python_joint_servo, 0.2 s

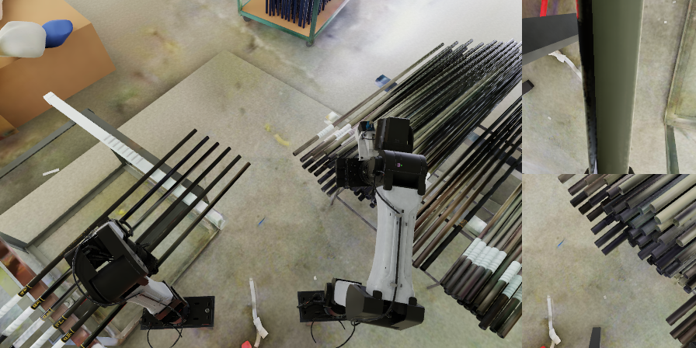R joints -12 76 97 -83 -5 -11, 274 -274 322, 48 -1 -87, -1 -100 1, 95. L joints 41 93 38 -50 4 -101, 132 329 -3, -15 -21 -97, 60 76 -26, 17. Camera -100 -19 978, 50 -1 -86, -4 -100 -1
right.servo_j([-0.211, 1.322, 1.694, -1.448, -0.092, -0.189])
right.gripper.move(0.095)
left.servo_j([0.711, 1.624, 0.672, -0.872, 0.069, -1.757])
left.gripper.move(0.017)

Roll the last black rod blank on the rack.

left.servo_j([0.726, 1.708, 0.718, -0.893, 0.063, -1.744])
left.gripper.move(0.004)
